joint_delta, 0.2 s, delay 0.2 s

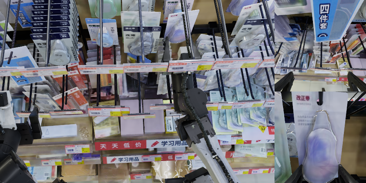R joints 20 59 54 22 19 -6, 354 -160 447, 96 1 28, 0 -100 1, 59. L joints 41 59 103 -86 33 26, 193 276 411, 83 1 -56, 0 -100 -1, 93. Camera -83 -15 1213, 36 -3 -93, -8 -100 0

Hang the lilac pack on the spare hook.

R499502509498500503482
